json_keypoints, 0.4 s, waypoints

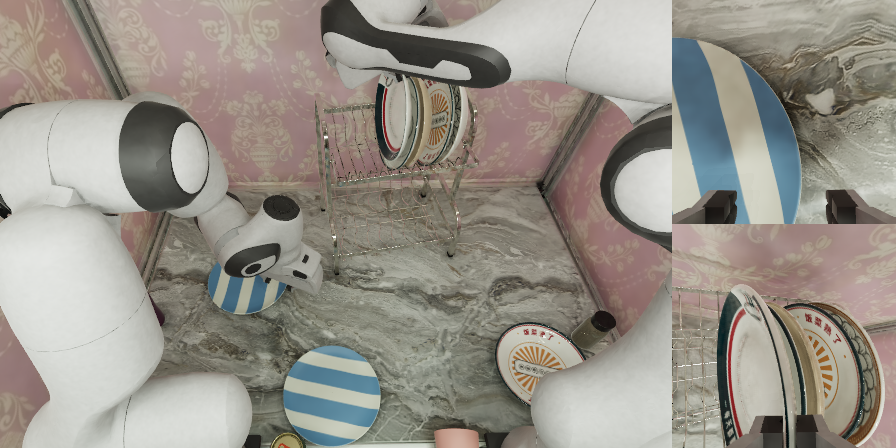R 569 -56 482, 20 -46 -87, 8 -87 48, 7. L 387 208 42, 3 13 -99, -32 -94 -13, 50. Camera -122 68 871, 64 0 -77, 0 -100 -1
{"right": {"points": [544.8, -1.7, 586.3, 567.7, -44.8, 475.8, 569.9, -68.0, 488.5]}, "left": {"points": [383.7, 192.4, 160.8, 375.6, 175.6, 37.3, 397.8, 240.8, 46.5]}}

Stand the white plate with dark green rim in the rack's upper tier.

{"right": {"points": [541.5, 2.0, 572.4, 564.8, -41.8, 462.7, 566.2, -59.5, 471.9]}, "left": {"points": [386.3, 191.0, 141.9, 379.3, 174.3, 18.2, 403.1, 239.9, 28.1]}}
